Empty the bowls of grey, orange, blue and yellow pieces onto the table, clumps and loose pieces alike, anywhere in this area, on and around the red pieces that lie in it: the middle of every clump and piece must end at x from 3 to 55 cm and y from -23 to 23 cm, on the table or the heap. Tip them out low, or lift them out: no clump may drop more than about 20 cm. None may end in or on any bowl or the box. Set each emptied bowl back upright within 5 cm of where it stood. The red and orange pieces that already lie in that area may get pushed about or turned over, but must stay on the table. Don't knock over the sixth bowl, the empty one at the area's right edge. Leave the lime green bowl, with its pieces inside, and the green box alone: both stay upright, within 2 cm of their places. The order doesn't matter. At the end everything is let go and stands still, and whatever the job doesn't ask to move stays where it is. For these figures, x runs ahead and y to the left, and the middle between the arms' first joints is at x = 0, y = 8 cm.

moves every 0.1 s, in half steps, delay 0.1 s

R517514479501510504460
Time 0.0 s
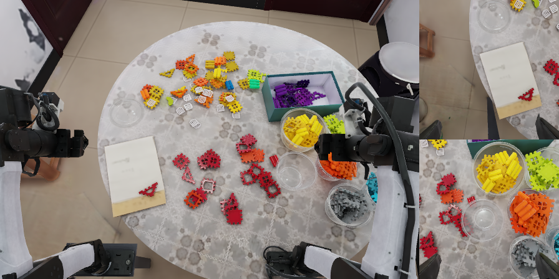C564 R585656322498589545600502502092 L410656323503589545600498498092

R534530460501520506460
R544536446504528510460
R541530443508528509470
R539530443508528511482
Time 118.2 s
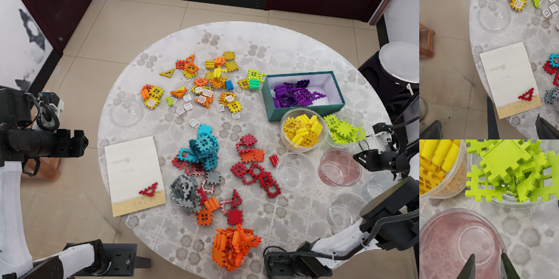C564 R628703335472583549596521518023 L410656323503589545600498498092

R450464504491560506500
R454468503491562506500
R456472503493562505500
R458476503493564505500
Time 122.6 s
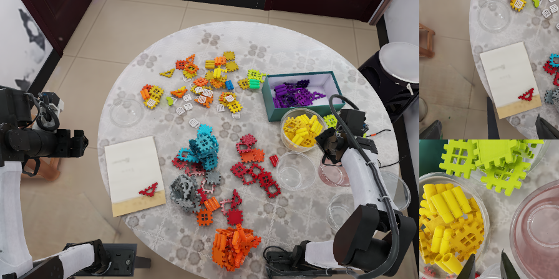C564 R602700344519588544557527423023 L410656323503589545600498498092

R501522508
R501526508
R501532508
R501536506494500503500
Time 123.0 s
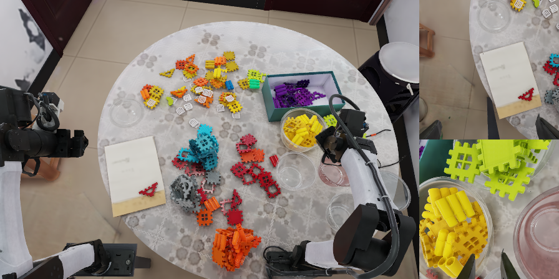C564 R602700346519586547558528423023 L410656323503589545600498498092

R501536506492500503500
R501536508492500503500
R504536510494500503500
R504534510
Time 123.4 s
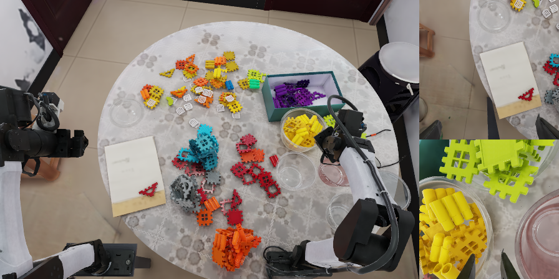C564 R602703347519587546558528423023 L410656323503589545600498498092

R501532506494500503500
R503534504492500503500
R505536503492500503500
R507538503494500503500
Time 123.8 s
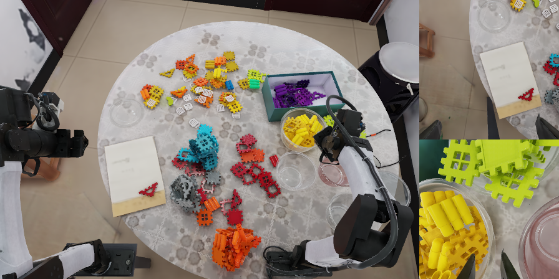C564 R603705348519586546558528423023 L410656323503589545600498498092

R508538501494500503500
R506536499492498503500
R504534501492498503500
R505536503494498503500
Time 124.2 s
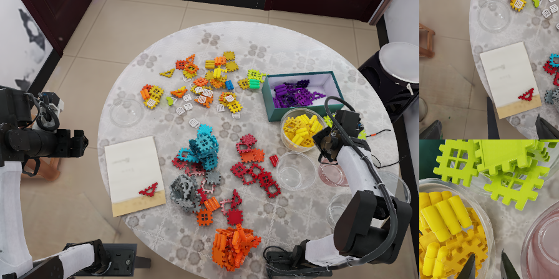C564 R603707349519586546558528423023 L410656323503589545600498498092

R507538505494498503500
R507540503492498503500
R507538503492498503500
R506532501492498503500
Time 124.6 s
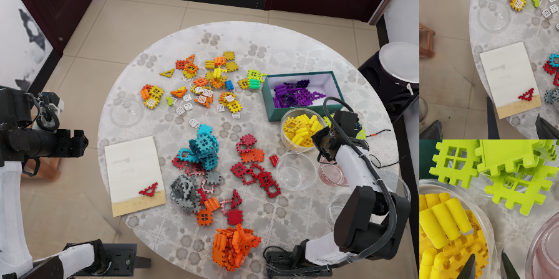C564 R603710350519586547558529424023 L410656323503589545600498498092

R506526499494500503500
R506524497494500501500
R508522497494500501500
R507522495492500503500
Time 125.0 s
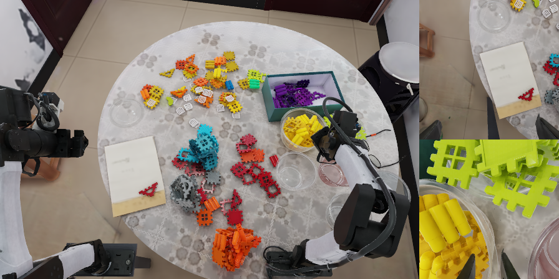C564 R603710351519586547558529424023 L410656323503589545600498498092

R508522497494500501500
R506518497
R504508499
R504504499
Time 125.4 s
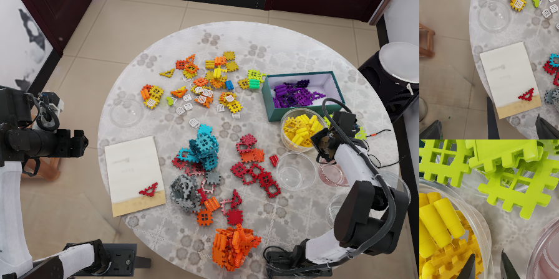C564 R603713350518588545557527423023 L410656323503589545600498498092

R502502500
hold
hold
hold
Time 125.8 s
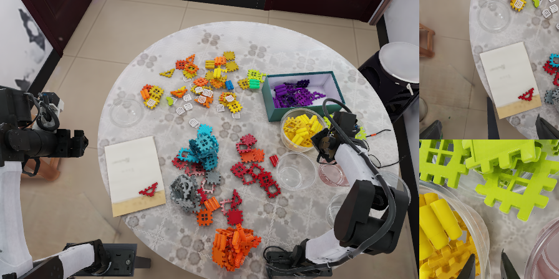C564 R604713350518588544557527423023 L410656323503589545600498498092

R500500500500498502478
R500500500500498502478
R500500500500500500492
R500500500500500500492
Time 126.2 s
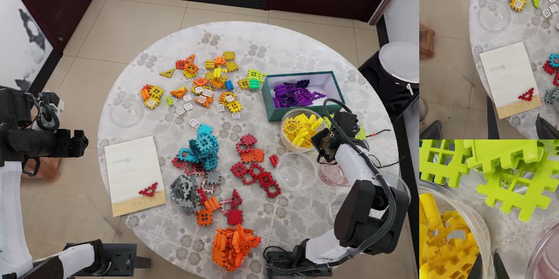C564 R604713350518588545558527423009 L410656323503589545600498498092

R500500500500500500492
R495496495
R489492492
R486476490
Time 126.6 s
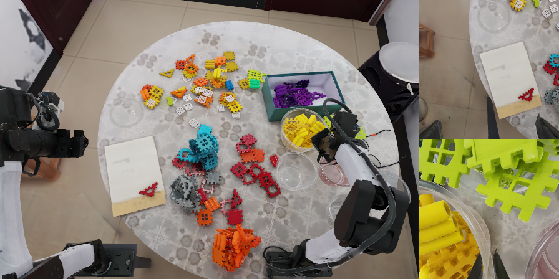C564 R604713350518588545558527423009 L410656323503589545600498498092

R484460490
R489428496500498500492
R494396511506494499492
R499362531514482498492
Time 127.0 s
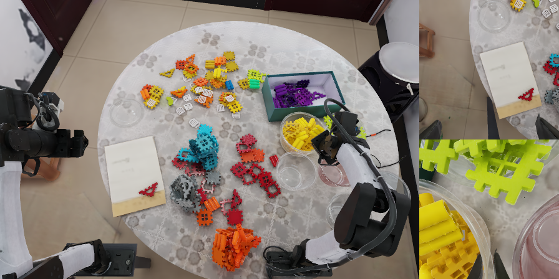C564 R603713346516591539557524422009 L410656323503589545600498498092

R503336544522468496492
R499364543524472496492
R489384530524466496492
R472398515516460499492
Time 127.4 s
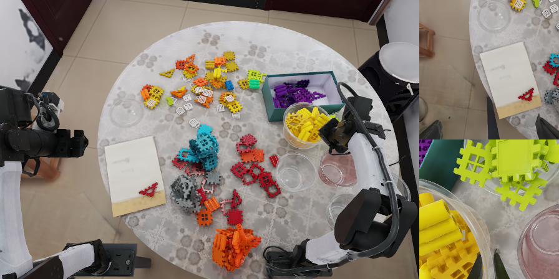C564 R603697349512591540566523429009 L410656323503589545600498498092

R458412513516452499492
R451420522520448499492
R441436522518446501492
R433442523516444501492
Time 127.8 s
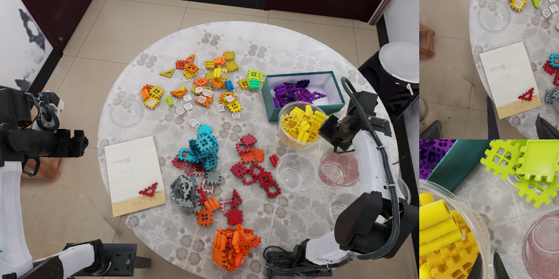C564 R598692349502591541579523444009 L410656323503589545600498498092

R427444534518444501492
R423452539517442503492
R422460543513444504492
R420468545511444504492
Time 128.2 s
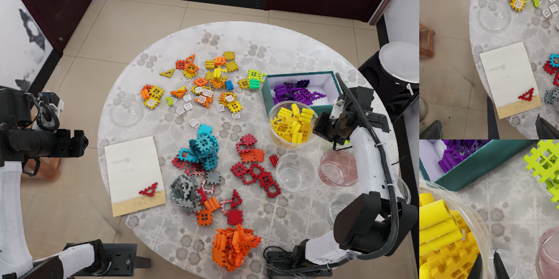C564 R590689352491590542591525467009 L410656323503589545600498498092

R417470552511444504492
R416466554513444504492
R415474560513444506492
R413482563511444506492
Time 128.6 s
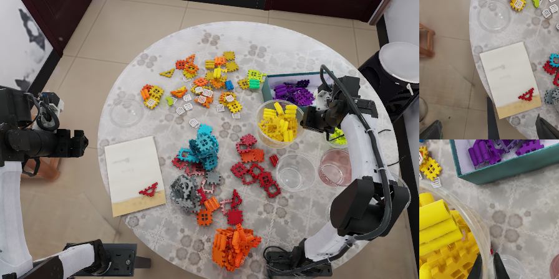C564 R581689358481590539596526488009 L410656323503589545600498498092

R419502560509448507492
R424518555509454507492
R431522548509458507492
R437518547511464506492
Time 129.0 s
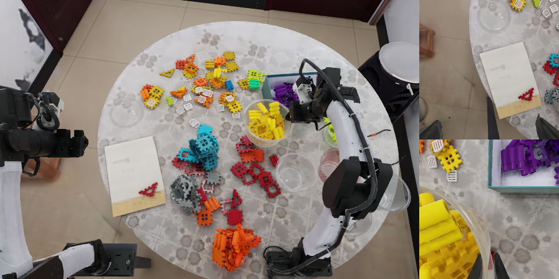C564 R570695367470590531595527514009 L410656323503589545600498498092

R441508546513468508492
R446502541513472508492
R451496536511476508492
R456490531511480508492
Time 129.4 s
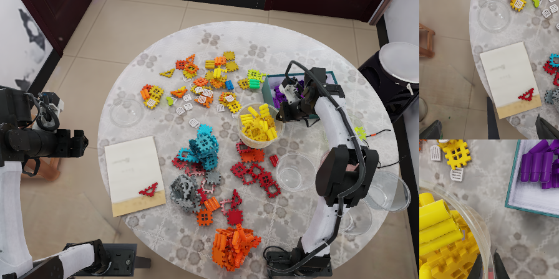C564 R565702371466590527593527526009 L410656323503589545600498498092

R462486528511484508492
R463482524511486508492
R464480526509486509492
R463480524509486509492
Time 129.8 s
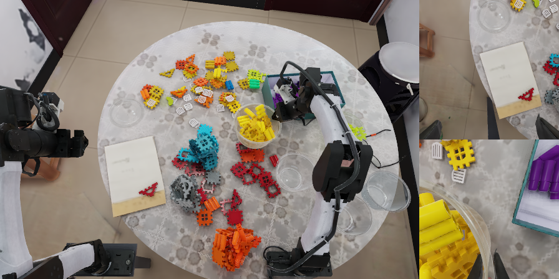C564 R563706374464590525590527533009 L410656323503589545600498498092

R463482522508486509492
R464484518508486509492
R466482516508488509492
R467478511508492509492
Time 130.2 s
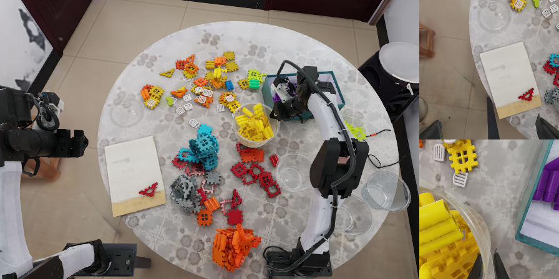C564 R561708377463590524589527538009 L410656323503589545600498498092

R469472511507494507492
R472472513508494509492
R474472512508494509492
R474472512508496509492
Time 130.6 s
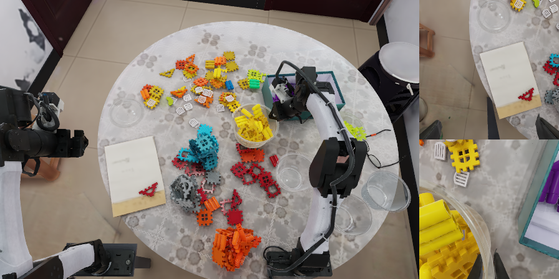C564 R560708377462589524588527539009 L410656323503589545600498498092

R477476508505496507492
R484484503
R492490503
R500496500
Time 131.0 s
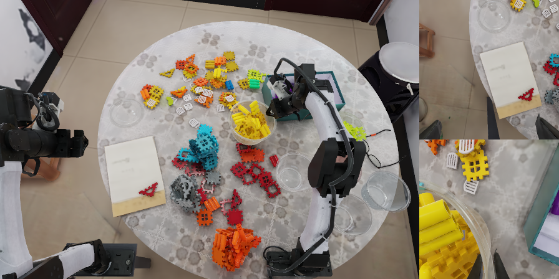C564 R557705378459587526586528542009 L410656323503589545600498498092

hold
hold
hold
hold
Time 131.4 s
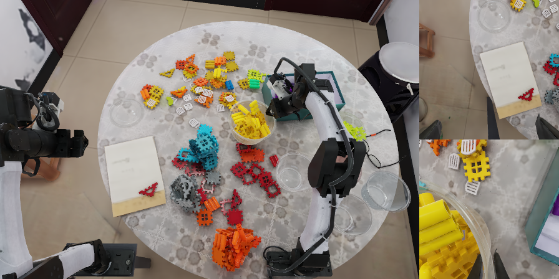C564 R557705378458587526586529542009 L410656323503589545600498498092

R502492500505500495492
R500484500509498491492
R495468497521494480492
R493452493532492473492
R491436483537488466492
R493426481541488463492
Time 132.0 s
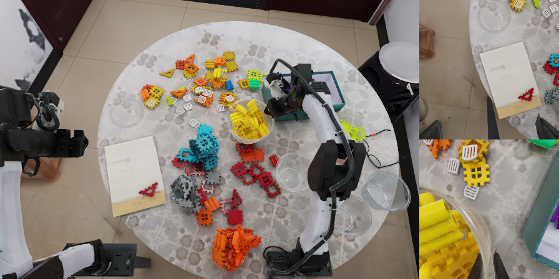C564 R555703379463587533586519547009 L410656323503589545600498498092

R497434480542488461492
R500446478540490459492
R504458473538490457492
R504462473538492457492
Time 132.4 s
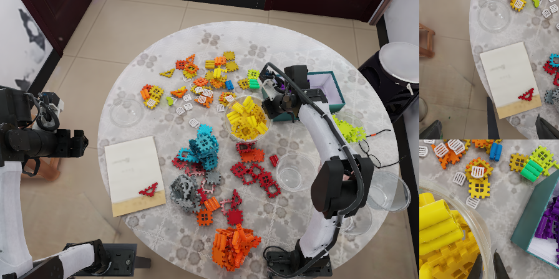C564 R551693378472583548584497554009 L410656323503589545600498498092

R504464473538492457492
R504464473540494457492
R505468471540494457492
R507472468540494457492
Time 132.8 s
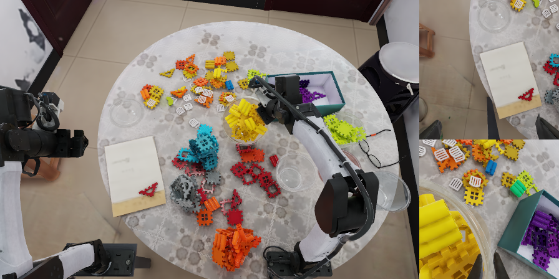C564 R547687375481573565576468557009 L410656323503589545600498498092

R509478468539496455492
R509482466539496455492
R508488464539498455492
R510492464539498455492
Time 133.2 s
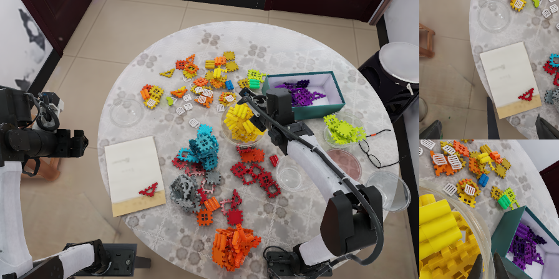C564 R543684372486559579564445553009 L410656323503589545600498498092

R512496464539498455492
R514500463539500455492
R514500463537500455492
R514498461537500455492
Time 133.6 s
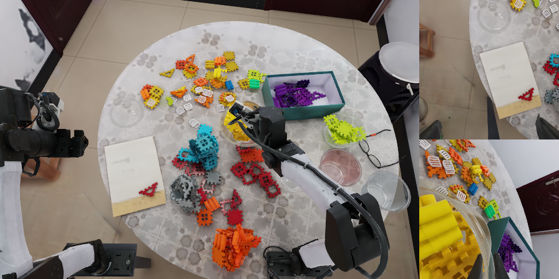C564 R540684369488543589552426543009 L410656323503589545600498498092

R514492461537500455492
R514486459540502457492
R514488461538502457492
R514494461538502457492
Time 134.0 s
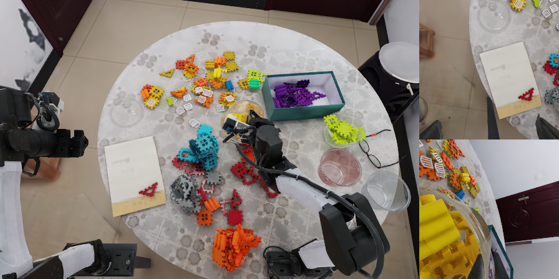C564 R536682364487521597534409524009 L410656323503589545600498498092

R514504463535502456492
R513522466531502454492
R514532473527502451492
R513522480527500453492
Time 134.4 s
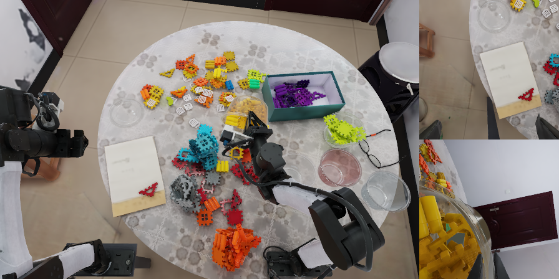C564 R535678360485497599519402500009 L410656323503589545600498498092

R516488499520502460492
R517464518513502469492
R527444528509504480492
R527420530511506492492
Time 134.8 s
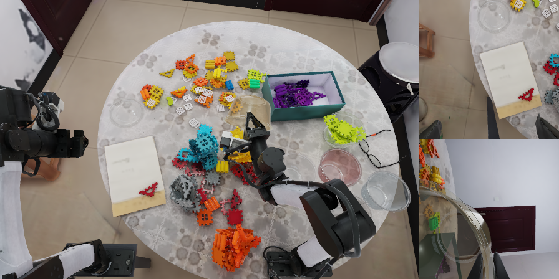C564 R535678361480493598501400493009 L410656323503589545600498498092

R523430515512506498492
R521452503510506500492
R522478498506508499492
R524486498504508499492
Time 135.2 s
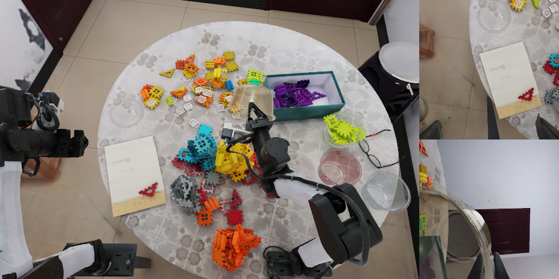C564 R535670364478490597499401489009 L410656323503589545600498498092

R524484498504510499492
R524484498504510499492
R520486497504508501492
R518492499502508500492
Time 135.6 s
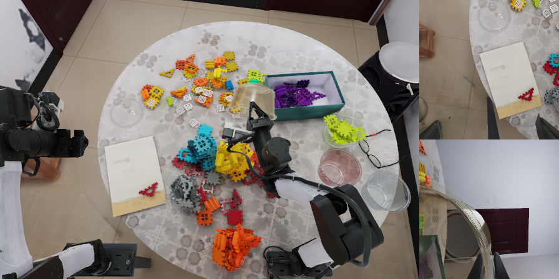C564 R535669364479489597499401489009 L410656323503589545600498498092

R512500500500506500492
R508502499
R504502499
R502504498
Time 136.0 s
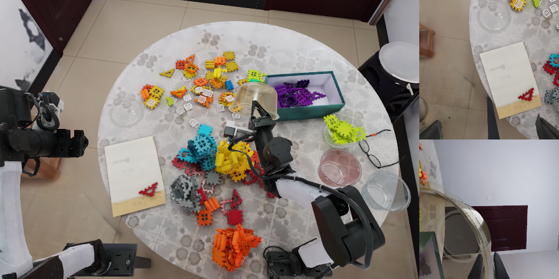C564 R537668364481488597499401487009 L410656323503589545600498498092

R502504498
R502504498
R500504498
R500504498
R500506498
R500506498
R500504498
hold
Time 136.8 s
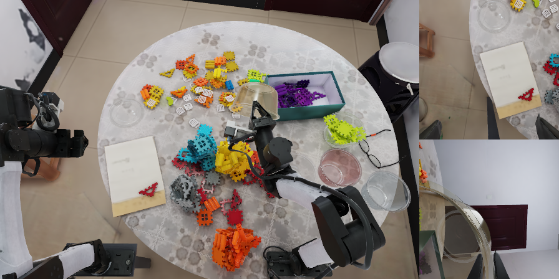C564 R538668364482488598499401488009 L410656323503589545600498498092

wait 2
R500482502495504509492
R503462506492508515492
R508432511490514528492
R509398517493520542492
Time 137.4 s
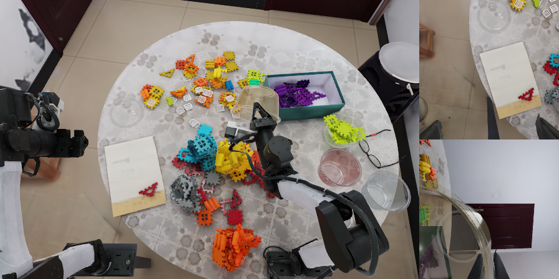C564 R539669364485495599499400495009 L410656323503589545600498498092

R516398510494522550492
R523412502493524554492
R534444495490524552492
R539460492491526554492
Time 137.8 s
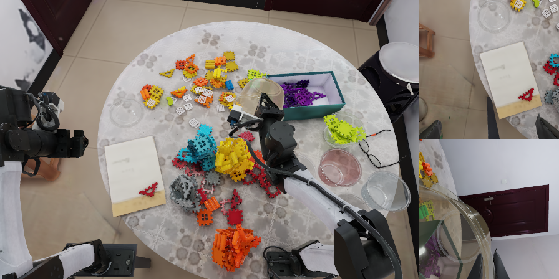C564 R542660365495502600514401503009 L410656323503589545600498498092

R545468491491526554492
R547470492491526554492
R552470494493526554492
R558472495493528556492
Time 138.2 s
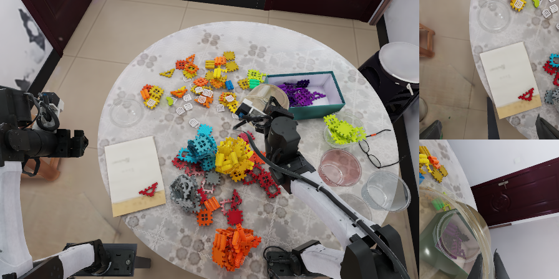C564 R549660363506515599534407512009 L410656323503589545600498498092

R558472497493528556492
R555468499495528556492
R555462501495526556492
R553460502494526554492
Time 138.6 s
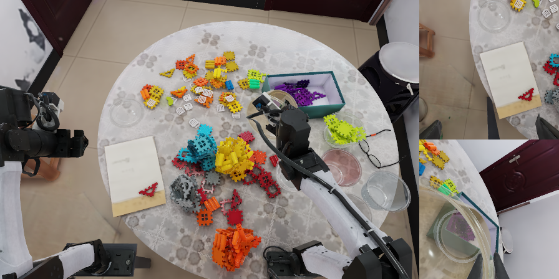C564 R561662360518530594558420515009 L410656323503589545600498498092

R549466502494524554492
R543474505496522553492
R543492505494522554492
R544508507493522554492
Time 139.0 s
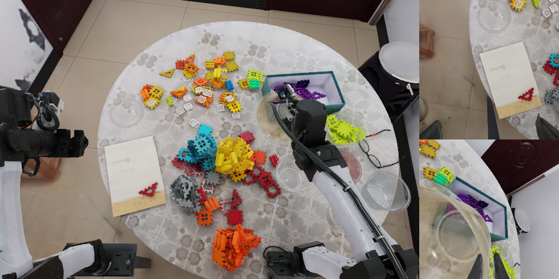C564 R572661358524543587576435511009 L410656323503589545600498498092

R542520509490522552492
R541530514488522553492
R539538514488524551492
R539540514488524551492
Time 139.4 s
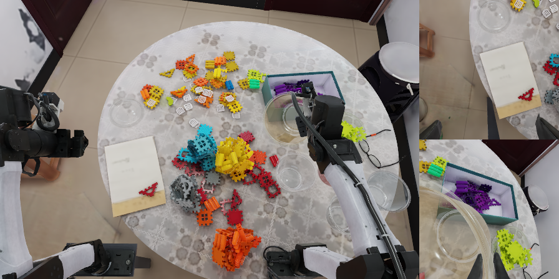C564 R582667357526556579589455503009 L410656323503589545600498498092

R539544514488524551492
R539544516488526551492
R537548516488526549492
R537552516490524548492
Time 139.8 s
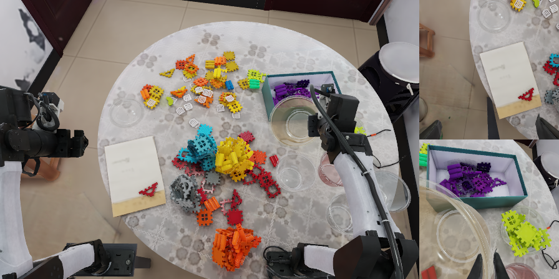C564 R592676356524568569596475491009 L410656323503589545600498498092

R539554516490524548492
R539556516488524551492
R535550517488526551492
R531544517490526550492
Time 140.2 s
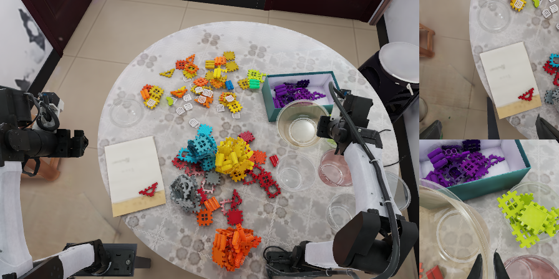C564 R601686355518579559597495477009 L410656323503589545600498498092

R519548515490526548492
R508556513490524548492
R498566512493520542492
R494564513496516535492
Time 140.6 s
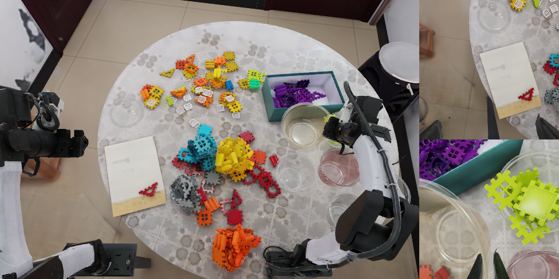C564 R606695354508586551592513463009 L410656323503589545600498498092

R491560509497512529492
R488568500492508526492
R488564498489506522492
R488556500491504518492
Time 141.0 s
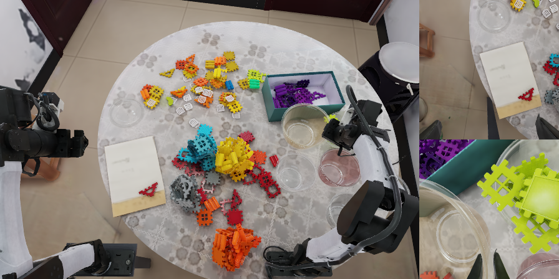C564 R607702355502586551588523457009 L410656323503589545600498498092

R490548502494502513492
R492544499496502511492
R491546497493502509492
R491546497493502509492
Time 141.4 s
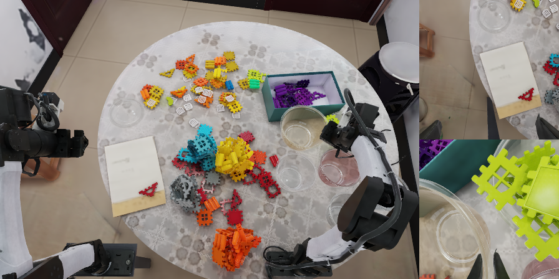C564 R606705356501586550586525456009 L410656323503589545600498498092

R492544499493502509492
R491542497491500509492
R491536497493500509492
R492530499493500509492
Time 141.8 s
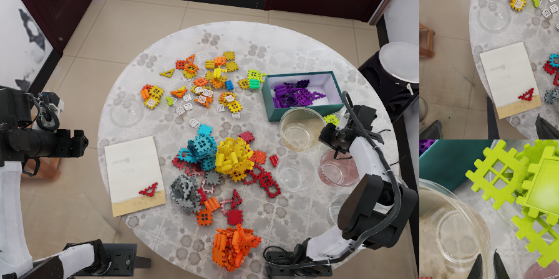C564 R606709356500587550586525456009 L410656323503589545600498498092

R492528499493500509492
R492526499495500509492
R492526499495500509492
R492524499495500509492
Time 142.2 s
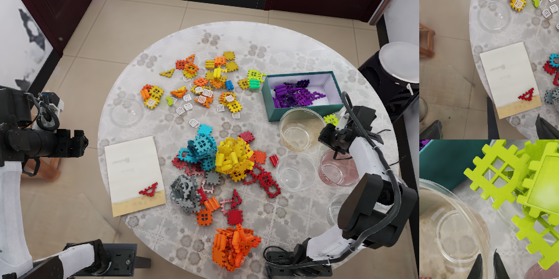C564 R606709355500587550586526456009 L410656323503589545600498498092

R492520499495500507492
R494512499
R498504500
hold
